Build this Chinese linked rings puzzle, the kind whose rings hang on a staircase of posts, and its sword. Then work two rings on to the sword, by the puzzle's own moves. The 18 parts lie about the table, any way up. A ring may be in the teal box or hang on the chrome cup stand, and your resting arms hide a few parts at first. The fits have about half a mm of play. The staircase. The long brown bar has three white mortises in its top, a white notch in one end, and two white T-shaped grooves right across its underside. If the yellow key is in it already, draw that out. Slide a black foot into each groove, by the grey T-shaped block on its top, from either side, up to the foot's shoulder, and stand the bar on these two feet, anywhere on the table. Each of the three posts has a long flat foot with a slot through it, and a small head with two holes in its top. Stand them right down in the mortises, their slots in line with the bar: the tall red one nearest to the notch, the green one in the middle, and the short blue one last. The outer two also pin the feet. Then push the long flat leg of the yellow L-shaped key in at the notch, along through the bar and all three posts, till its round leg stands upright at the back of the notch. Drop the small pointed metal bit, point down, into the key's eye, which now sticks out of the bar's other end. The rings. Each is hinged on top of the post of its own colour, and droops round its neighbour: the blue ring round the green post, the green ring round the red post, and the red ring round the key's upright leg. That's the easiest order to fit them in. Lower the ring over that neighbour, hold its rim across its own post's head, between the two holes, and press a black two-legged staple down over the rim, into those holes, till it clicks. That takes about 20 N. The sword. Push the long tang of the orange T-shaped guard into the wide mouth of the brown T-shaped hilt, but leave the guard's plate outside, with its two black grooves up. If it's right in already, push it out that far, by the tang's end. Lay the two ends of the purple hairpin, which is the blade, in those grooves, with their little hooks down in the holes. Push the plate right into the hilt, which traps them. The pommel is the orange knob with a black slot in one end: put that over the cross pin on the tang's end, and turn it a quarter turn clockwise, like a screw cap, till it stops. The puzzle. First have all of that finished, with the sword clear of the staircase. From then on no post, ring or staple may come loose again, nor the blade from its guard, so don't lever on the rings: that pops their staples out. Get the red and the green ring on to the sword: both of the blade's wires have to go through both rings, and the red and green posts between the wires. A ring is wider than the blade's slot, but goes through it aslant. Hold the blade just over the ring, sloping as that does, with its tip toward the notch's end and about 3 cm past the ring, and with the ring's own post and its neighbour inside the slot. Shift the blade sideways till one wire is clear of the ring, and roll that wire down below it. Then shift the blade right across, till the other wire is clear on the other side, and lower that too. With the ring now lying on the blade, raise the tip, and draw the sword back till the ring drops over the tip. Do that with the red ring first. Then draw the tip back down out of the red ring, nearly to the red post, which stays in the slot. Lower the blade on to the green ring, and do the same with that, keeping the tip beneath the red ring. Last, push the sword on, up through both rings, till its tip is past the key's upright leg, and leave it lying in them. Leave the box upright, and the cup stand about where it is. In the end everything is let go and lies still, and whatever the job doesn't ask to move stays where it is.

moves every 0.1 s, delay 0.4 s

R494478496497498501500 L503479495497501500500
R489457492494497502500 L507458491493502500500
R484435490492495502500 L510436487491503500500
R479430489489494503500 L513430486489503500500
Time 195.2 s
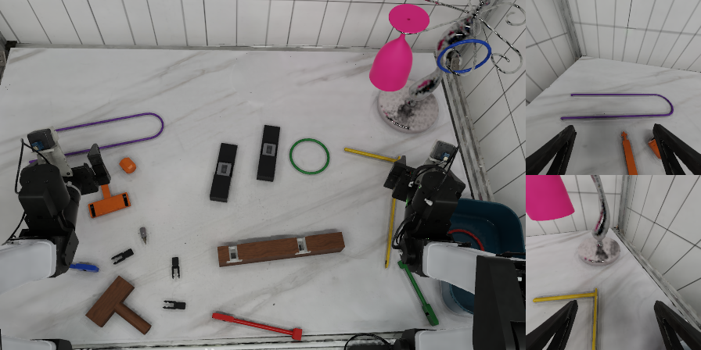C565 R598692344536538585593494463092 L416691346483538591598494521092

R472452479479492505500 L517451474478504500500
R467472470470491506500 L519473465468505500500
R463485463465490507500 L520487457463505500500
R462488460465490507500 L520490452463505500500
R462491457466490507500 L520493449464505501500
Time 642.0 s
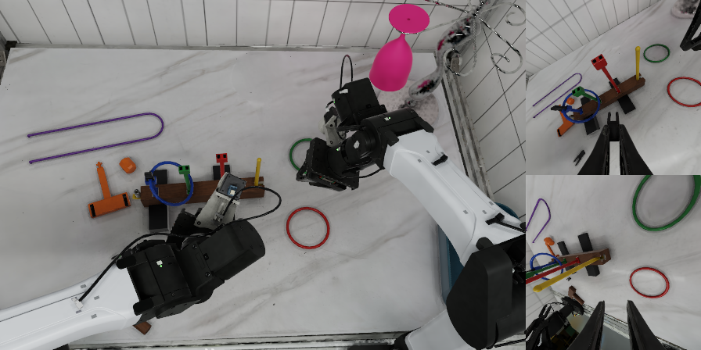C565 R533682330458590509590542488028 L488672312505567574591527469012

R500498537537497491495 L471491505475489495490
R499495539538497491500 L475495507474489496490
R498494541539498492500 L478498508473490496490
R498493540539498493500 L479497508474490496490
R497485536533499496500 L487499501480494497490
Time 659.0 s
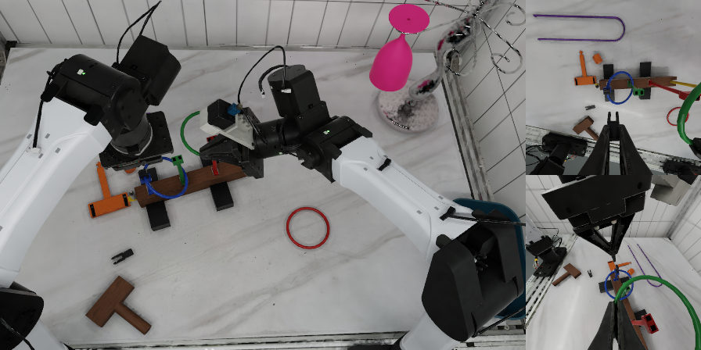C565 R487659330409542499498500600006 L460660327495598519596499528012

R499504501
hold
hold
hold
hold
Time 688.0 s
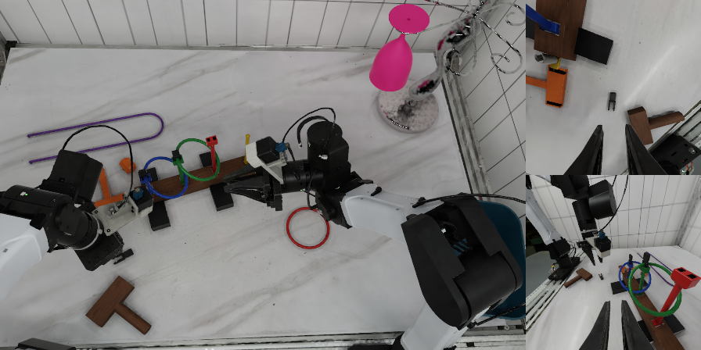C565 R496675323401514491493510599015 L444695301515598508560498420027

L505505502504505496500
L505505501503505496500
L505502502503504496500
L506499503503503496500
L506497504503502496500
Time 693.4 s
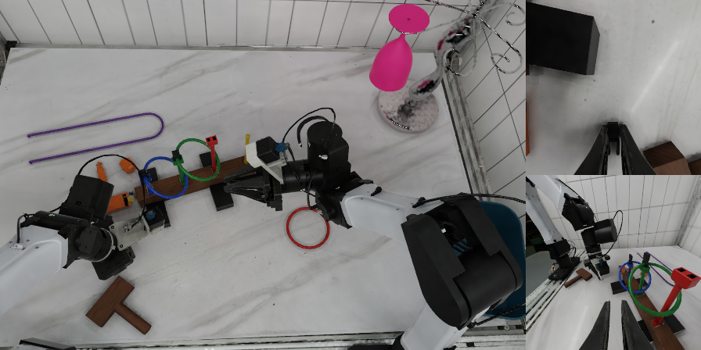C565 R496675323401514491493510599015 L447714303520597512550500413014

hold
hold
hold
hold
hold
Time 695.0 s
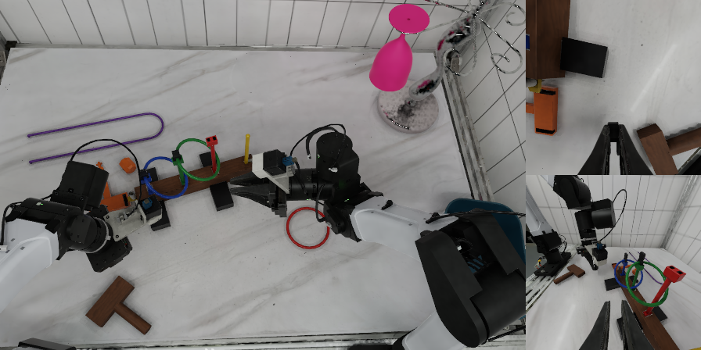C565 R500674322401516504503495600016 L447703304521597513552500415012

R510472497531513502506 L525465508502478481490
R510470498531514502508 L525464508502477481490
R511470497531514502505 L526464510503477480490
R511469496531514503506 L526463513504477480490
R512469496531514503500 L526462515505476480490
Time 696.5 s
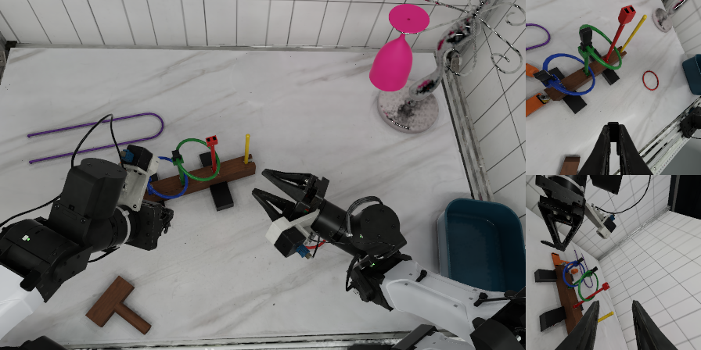C565 R511655316413487548537419545041 L471673309547576545588464468012

R504488496506502503500 L518460524509472478490
R503489496505502502500 L517463524509471479490
R503490496504501502500 L516463523509471479490
R502492497 L515463523509471478490
R501497499 L514462522509471477490
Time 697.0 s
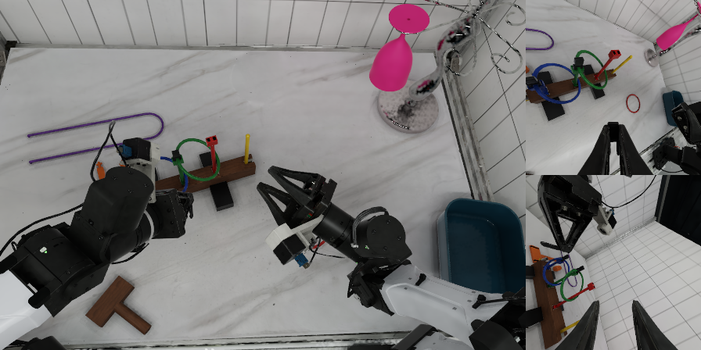C565 R513651316417479552541414530041 L480664313546565561585449490012

L514463521509471477490
R500503501 L508469518508477482490
R500503501 L506471517507479483490
R499502501 L504473515507480484490
R499502501 L507474513507481485490
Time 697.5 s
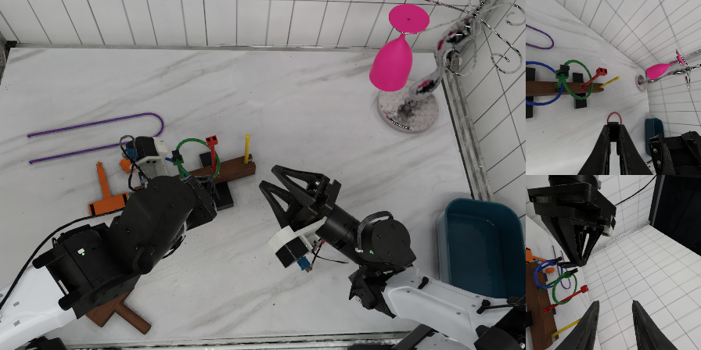C565 R514648315418474551543414526041 L489657317538554575574434510012

R499502501 L504479510506486488490
R499502501 L502481509506487489490
R499502501 L501481508506488490490
R499502501 L504480508506488490490
R499502501 L505481508506488490490
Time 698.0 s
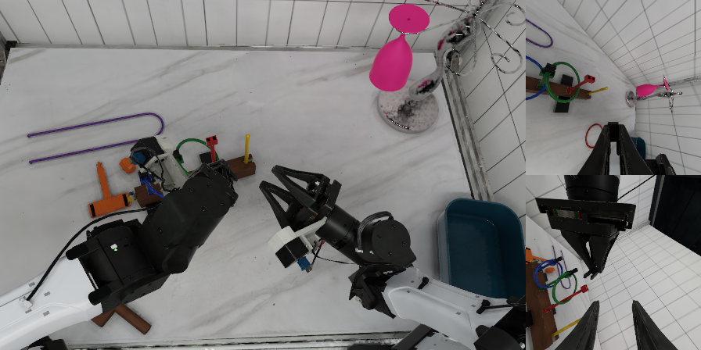C565 R514648315418474551543414526041 L494652321528546584561424521012

R499502501 L504482508505488490490
L502484507505489491490
L500486506505491493490
L497489504504493495490
L497491503504495496490
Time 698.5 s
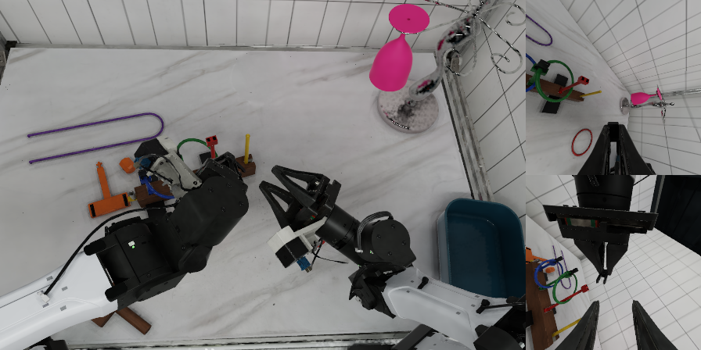C565 R514648315418475551543414526041 L496649323523542588553419526012

L498491503504496497490
L498491503504497497490
L499492502503497497490
L500494502502498498490
L500496501
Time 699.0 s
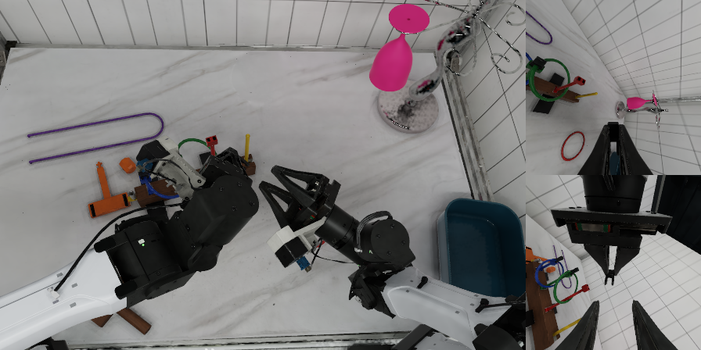C565 R514648315418475552543414526041 L497647324519540590547416527012

L500497501
hold
hold
hold
R491497506499499501500
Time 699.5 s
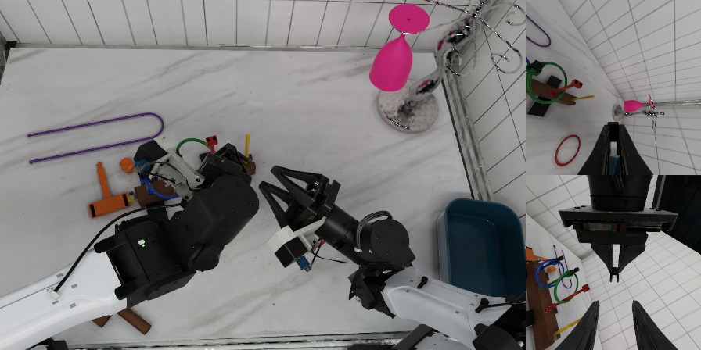C565 R514648315418475552543414526041 L497645324517537591545414526012

R484495510499499502500
R482494512499499503500
R485493511499500503500
R489491509500501503500
R491489508501501503500
R494491506500501503500
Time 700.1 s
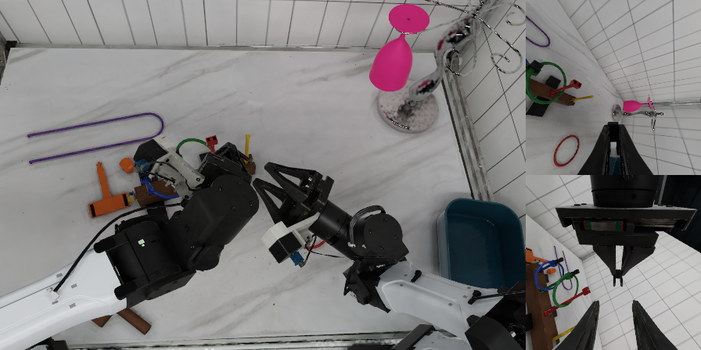C565 R510649317417476551542414528041 L497645324517537591544414526012

R495495506
R495495505
R493495506
R493495506
R494497506
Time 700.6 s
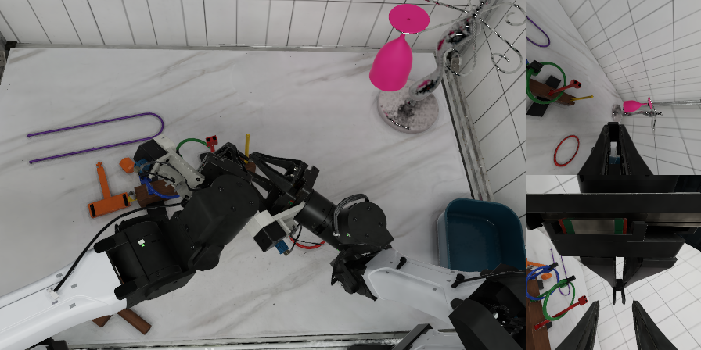C565 R505647320417475550543414528041 L497645324517537591544414526012

R497498504
R499498503
R500498502
R500498502
R500498502
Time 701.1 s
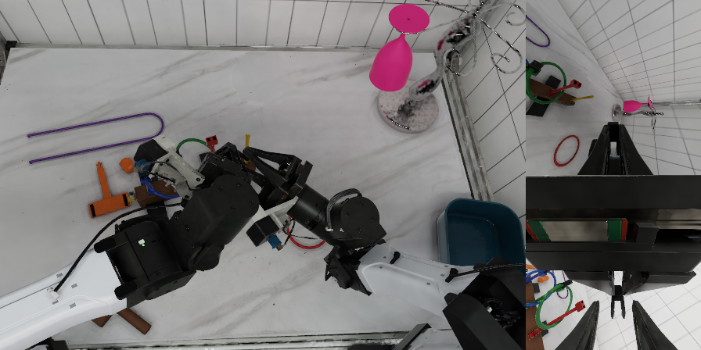C565 R502646321417474550544415528041 L497645324517537591544414526012

R500497501
R500498501
hold
hold
R500499500500500500465
R500499500501500500465
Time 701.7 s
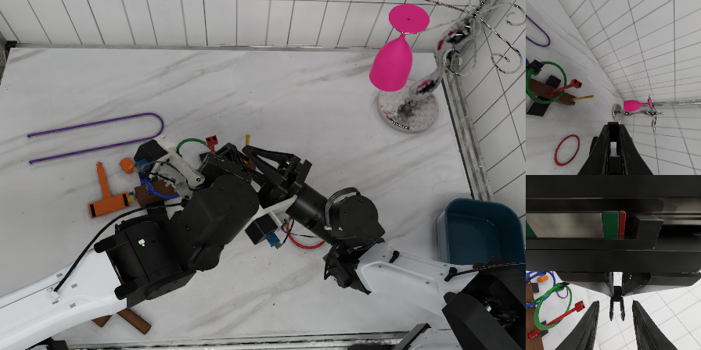C565 R502646322418474551544415528041 L497645324518537591545414526012

R500500500501500500482
R500500500500500500492
R500500500500500500492
R500500500501500500492
hold
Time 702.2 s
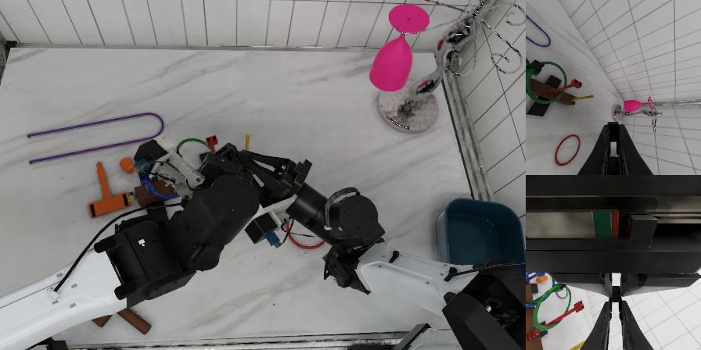C565 R502645322418474551545415528014 L497645324518537591545414526012

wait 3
L501500500500500500522
L501500500500500500522
L500500500500500500517
R500498499
R500498499
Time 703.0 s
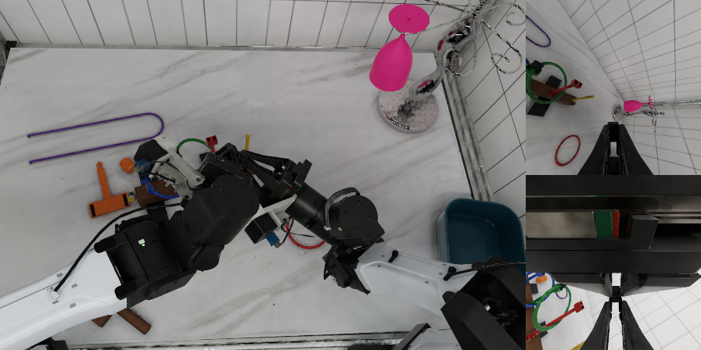C565 R502645322418474551545415528015 L497645324517537591545415526014

R500498499
R500498499
R500498499
R500498499 L500500500497507498500
R500498499 L500501501494513496500
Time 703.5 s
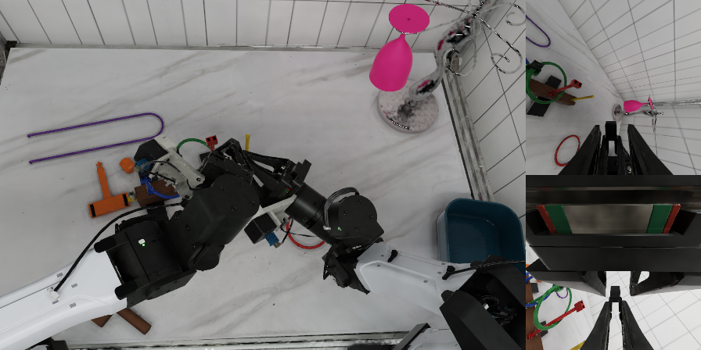C565 R502646322418474551544415528015 L497645324517537591545415526033

R500498499 L500500500491519495500
R500498499 L498499498490522494500
R500498499 L501501494489525494500
R501498500 L503505491488526495500
R501498500 L505508490487527496500
L506507489487528495500
L506502488488528494500
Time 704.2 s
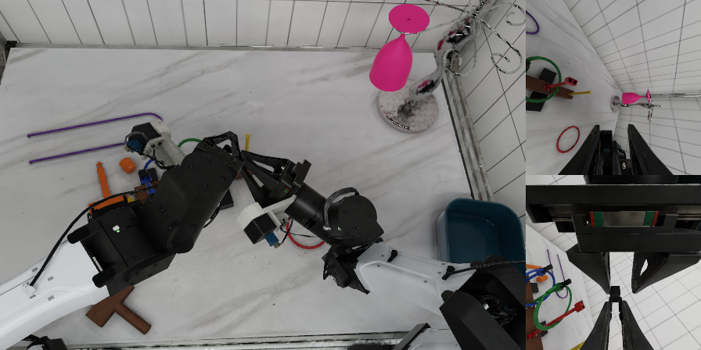C565 R502646322418474551544415528015 L496644327533542585542413526033

L507496488489529493500
L508494488489529492500
L509497488488529493500
L509502487487529493500
L508503486487529493500
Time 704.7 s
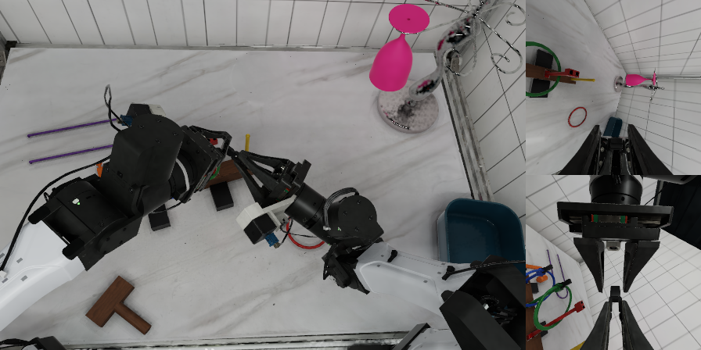C565 R502646322418474551544415528015 L495646327556551565544415529033

L506501486488529493500
L504499486488528492500
L504497485488528492500
L503498484488528492500
L502498484487528492500
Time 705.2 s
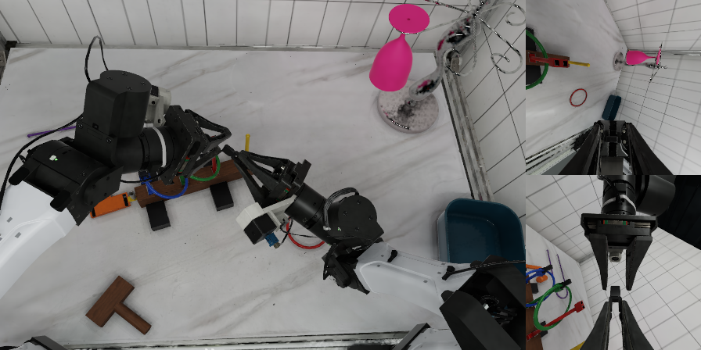C565 R502646322418474551544415528015 L495646328576552539544415529033

L500499483486527491500
L499499483489520493500
L498499481492513495500
L499497481495508496500
L499494487497505496500
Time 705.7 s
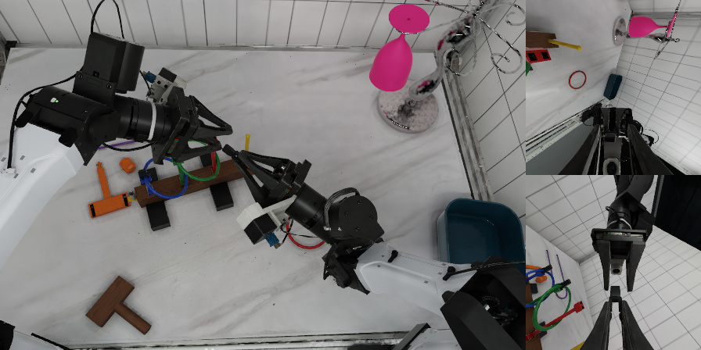C565 R502645322418474551545415528015 L496645329587549508546415526033

L500494491498504496500
L500494493498503497500
L500495495498502497500
L500497498
hold
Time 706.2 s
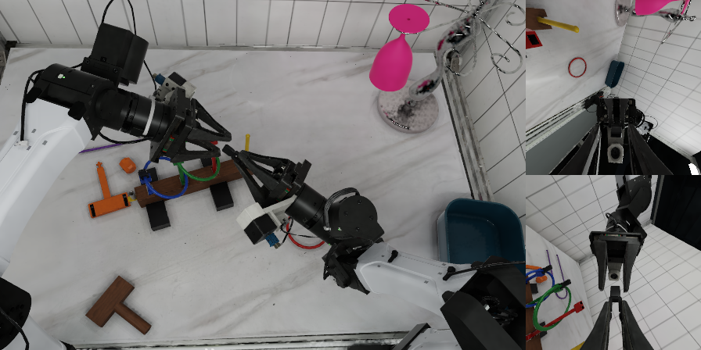C565 R502645322418474551545415528015 L496646325588546493546415526033

hold
hold
hold
hold
hold
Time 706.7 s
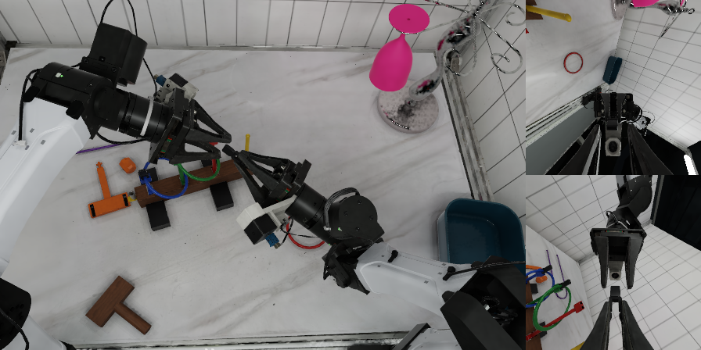C565 R502645322418474551545415528015 L496644324590543491544414526033

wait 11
L502502499501499500500
L505503499502498499500
L505504498503498499500
L506500496505498499500
L507493495507498498500
L507491494507498498500
L505491495506499498500
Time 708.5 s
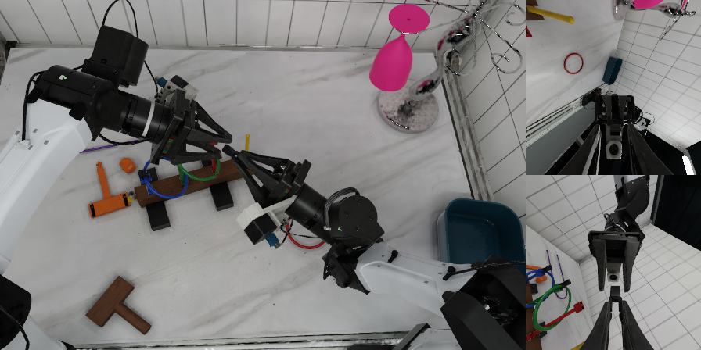C565 R502645322418474551545415528015 L496647325590543491544415529033

L503491496506499499500
L502491496505500499500
L501492494504500500500
L501492494504500500500
L501493494504500500500
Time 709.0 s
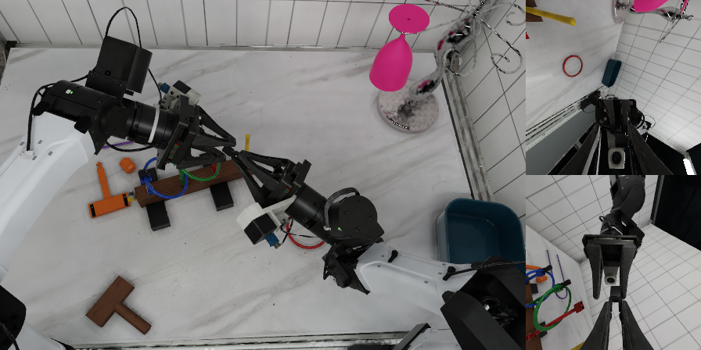C565 R502645322418474551544415528015 L498648325591542494542413528033

L501495496
hold
L500502501
L500503501
L500502501
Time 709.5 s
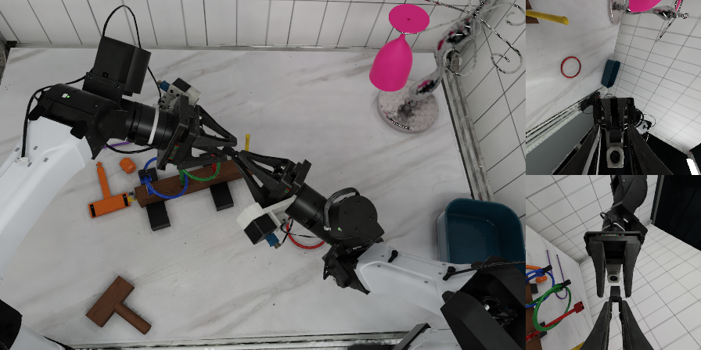C565 R502645322418474551545415528015 L498646324591542496541412525033

L500502501
hold
L500502501
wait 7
L500501500499500500473
L500501500499500500473
L500501500499500500487
L500501500499500500494
L500501500499500500494
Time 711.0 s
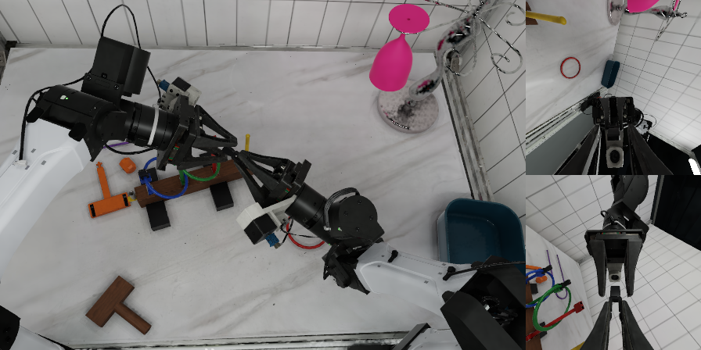C565 R502645322418474551545415528015 L498646324591542496541412524026

L500501500499500500494
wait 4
R500500500500500500518
R500499500500500500518
R500499500500500500514
L500497499
L500496499
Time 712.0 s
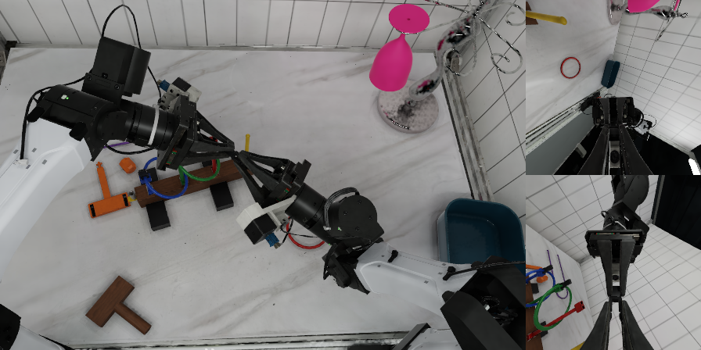C565 R502646322418474551544415528016 L498646324591542496541412524012

R500502500 L500496499
R500502500 L500496499
R500502500 L500496499
R507505496 L500496499
R513508492 L500496499
R516511489 L500496499
R513510491 L499497499
R510509492 L499497499
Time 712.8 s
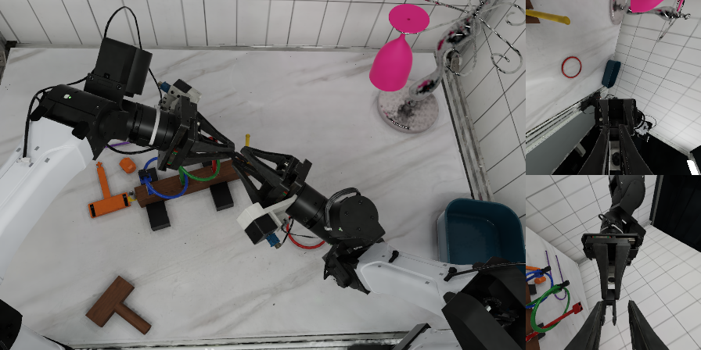C565 R502644322418473551545415527031 L498647324591542496542413526012

R509509492 L500497500
R510509492 L500497499
R509509492 L500497499
R508508492 L499497500
R508509492
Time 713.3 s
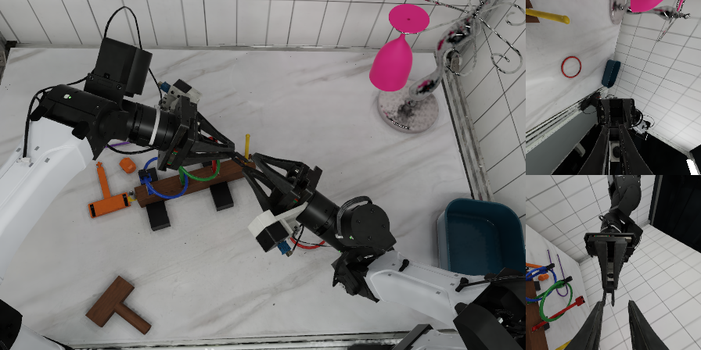C565 R507645319418473551545415527031 L498647324591542496542413526012

R508509493
R506508495
R504508496
R502508497
R502508497
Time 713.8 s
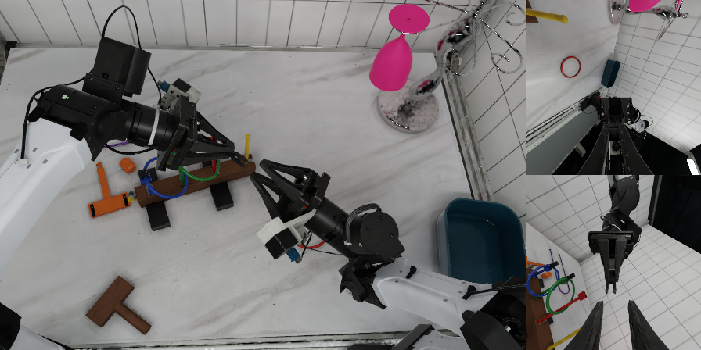C565 R510646317418473551545415527031 L498646324591542496541413525012

R502508497
R502508497
R501507498
R500503499
hold
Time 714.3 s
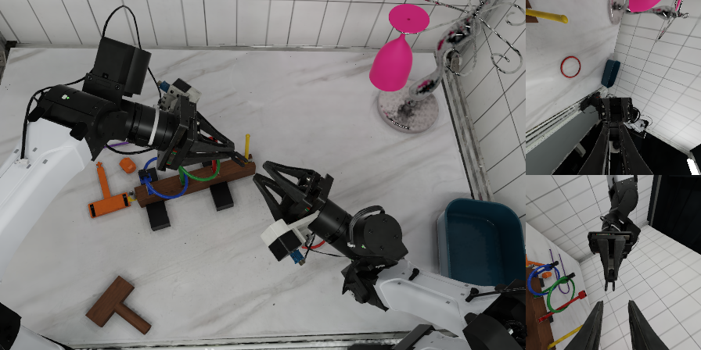C565 R511646317418473551545415527031 L498646324591542496541413525012

hold
R500502500
R500502501
R500502501
hold
